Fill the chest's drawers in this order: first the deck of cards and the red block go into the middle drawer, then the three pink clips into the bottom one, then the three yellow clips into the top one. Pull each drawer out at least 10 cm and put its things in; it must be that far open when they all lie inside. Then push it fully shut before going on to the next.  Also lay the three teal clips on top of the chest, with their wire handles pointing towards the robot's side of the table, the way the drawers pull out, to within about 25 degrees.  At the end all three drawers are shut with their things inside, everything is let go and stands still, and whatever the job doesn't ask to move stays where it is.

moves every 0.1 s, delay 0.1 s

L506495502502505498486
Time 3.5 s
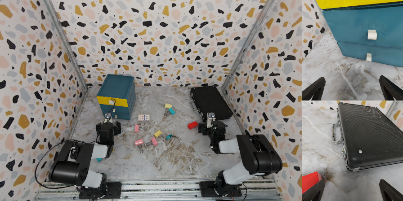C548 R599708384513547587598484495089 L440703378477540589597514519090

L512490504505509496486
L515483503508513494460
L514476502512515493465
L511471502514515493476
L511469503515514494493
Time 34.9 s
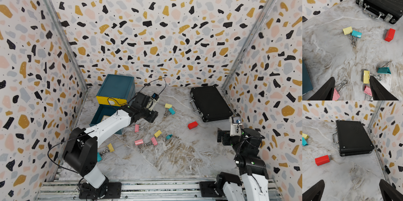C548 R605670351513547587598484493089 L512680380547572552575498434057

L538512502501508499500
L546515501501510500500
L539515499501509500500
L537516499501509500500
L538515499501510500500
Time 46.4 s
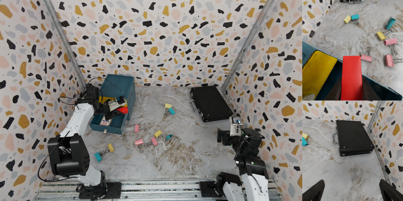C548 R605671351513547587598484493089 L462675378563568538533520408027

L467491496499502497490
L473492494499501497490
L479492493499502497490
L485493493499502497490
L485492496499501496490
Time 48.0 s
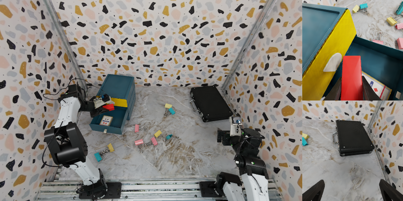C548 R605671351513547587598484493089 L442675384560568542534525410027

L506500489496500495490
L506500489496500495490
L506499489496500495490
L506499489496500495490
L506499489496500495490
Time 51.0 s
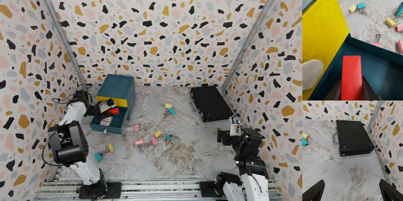C548 R605671351513547587598484493089 L449687384564565540535521409027

L509529512
L506524509499498502490
L503520507
L499512507500498503515
L497509506500498503515
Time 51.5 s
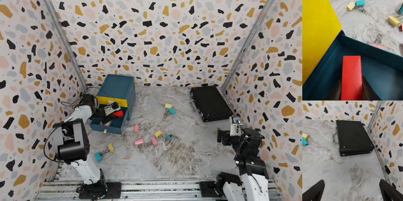C548 R605671351513547587598484493089 L453694386565565539536520409027

L497508505500498503514
L497508504499499503500
L497508503499499503500
L497508503498499503500
L497508503499499503500
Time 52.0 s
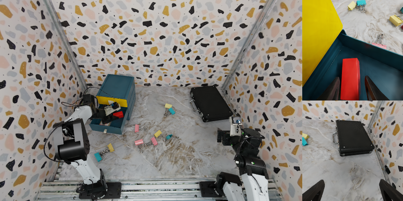C548 R605671351513547587598484493089 L453694386565565540536520409041

L497507503499499503500
L496501494496501502500
L495494485494502501500
L486474483494501501500
L479455484496499501500
L471443486500494502500
L471441484502490502500
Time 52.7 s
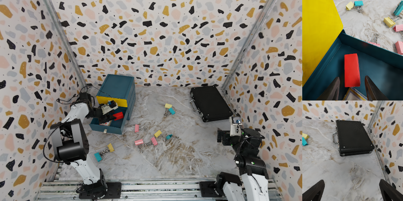C548 R605671351513547587598484493089 L447685383564566538538516409041

L480460470499486501509
L487478460495482500509
L493493462493484499505
L492501462491480499500
L488505464491477500500
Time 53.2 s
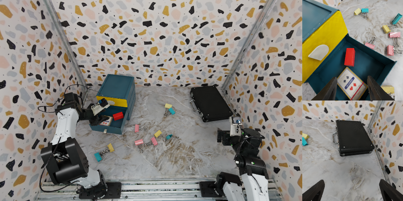C548 R605671351513547587598484493089 L443674370558565548553515417049

L488506473493481501500
L487505477494479502500
L486508478494476502500
L485514473492471501500
L483512475493469502500
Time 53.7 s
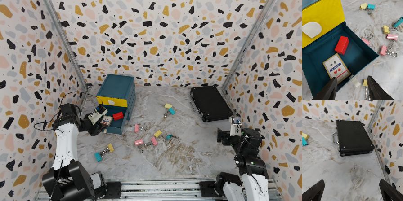C548 R605671351513547587598484493089 L442677356547569556573506432049

L481513482494468503500
L479516486494467503500
L481520491494467502500
L482520495495467502500
L485514500497475502500
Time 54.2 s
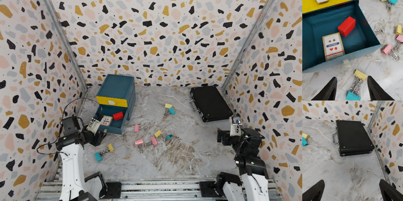C548 R605671351513547587598484493089 L440683348527574562592500460049

L485511503498479503500
L486508506499482503500
L490510505500485503500
L489506505501487504500
L489504505502489504500
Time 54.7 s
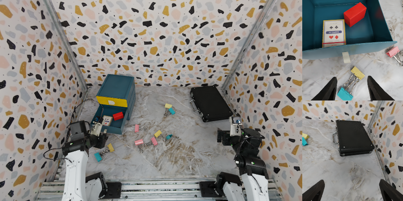C548 R605671351513547587598484493089 L441689346519577561597496475049

L490502506502490505500
L491504506501491505500
L491502506502492505500
L490500506502493505500
L491500505502494505500
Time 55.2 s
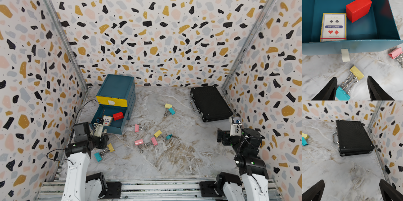C548 R605671351513547587598484493089 L441692346515578561598496481049

L491499506503495505500
L491498506503495505500
L490497506503495505500
L491496506504496505500
L491496506504496505500
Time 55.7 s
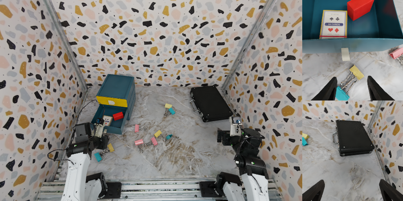C548 R605671351513547587598484493089 L441693346514579560598496482049

L491495506504496505500
L491496506503497505500
L490496506503497505500
L491496507503497505500
L491496506503497505500
L491496507503497505500
L491495506503497505500
L490496507503497505500
L491495507503497505500
L491495506503497505500
L490495506504497505500
L490495506504497505500
L491496507503497505500
L492496506503497505500
L491496507503497505500
L491495507503497505500
L491496506503497505500
L490495507504497505500
L491495506503497505500
L491496506503497505500
L490493518505496505500
L489491530507494505500
L491488542508495505500
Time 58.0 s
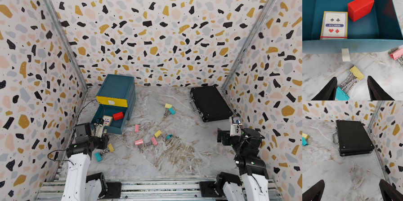C548 R605671351513547587598484493089 L441693348514578561598496482049

L493485550510496505500
L494478553515496505500
L494475553520495504500
L493474549525495503500
L492475547527495502500
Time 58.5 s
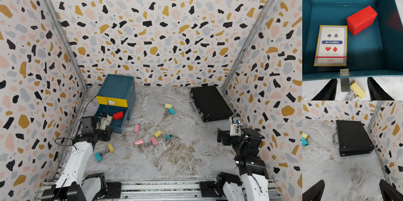C548 R605671351513547587598484493089 L443693361515574565598496482049

L494479544528495501500
L496480543529496500500
L498478543530496500500
L499475543531497499500
L499471543531497499500
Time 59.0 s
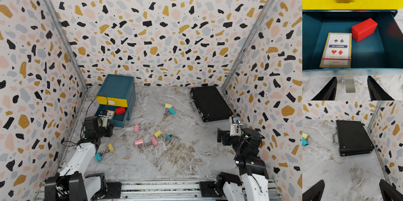C548 R605671351513547587598484493089 L443696371515558580599498483050

L499469543532497499500
L499468541532497499500
L498467539533497499500
L498473536527496500500
L498479535522495500500
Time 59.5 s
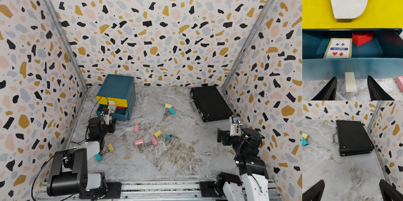C548 R605671351513547587598484493089 L445697383517538591599498483050

L497476536518494501500
L493472540516493502500
L491466540516492502500
L490465537515492502500
L491471529513492502500
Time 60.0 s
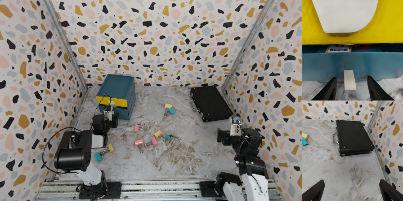C548 R605671351513547587598484493089 L447697393516531594599499483050

L491475525511493502500
L491478519509493502500
L491479515509494501500
L492480512509494501500
L492480512509494501500
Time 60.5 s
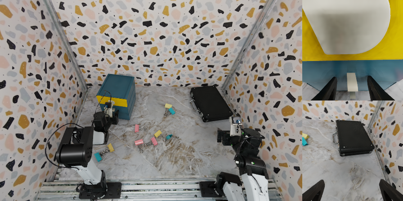C548 R605671351513547587598484493089 L446696397515529594599499484050

L492480512508494501500
L492480512508494501500
L494482504507496501500
L495484496506498501500
L493481482507498501500
L490479469508497501500
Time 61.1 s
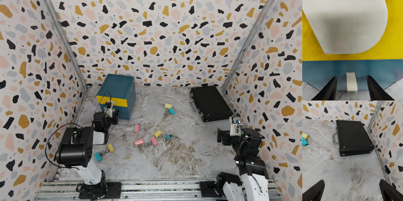C548 R605671351513547587598484493089 L447696394516529594599499483050

L490479474508497501500
L488485480508495502494
L488493484507493502494
L489510484504492502489
L489517489502491503492
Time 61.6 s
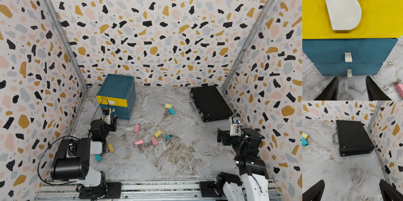C548 R605671351513547587598484493089 L446698382516529594599498483041

L488520494501491503495
L488521498500491503500
L490515500501492503500
L491509502502493503500
L492504503503493503500
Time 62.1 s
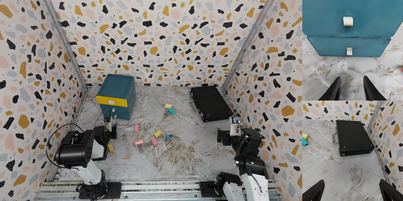C548 R605671351513547587598484493089 L446711378513539591599498487036

L491498504504493503500
L492495509504494502500
L493493512505494502500
L493494515505494502500
L494493517505494502500
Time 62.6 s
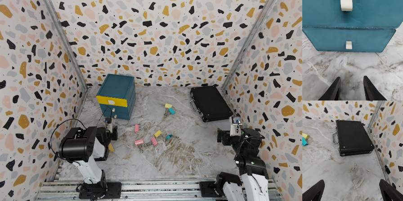C548 R605671351513547587598484493089 L446715378512542590599498488036

L492490516506494502500
L492487517507494502500
L492488516506495502500
L493487516506495502500
L493488513506495502500
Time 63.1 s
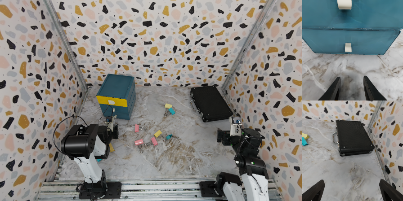C548 R605671351513547587598484493089 L446714382512540591599498488036

L493491509505495502500
L493493508504495502500
L492492508504495502500
L492491508505494502500
L492491508505495502500
L492491508505495502500
L492491508505495502500
L492491508505495502500
L492491508505495502500
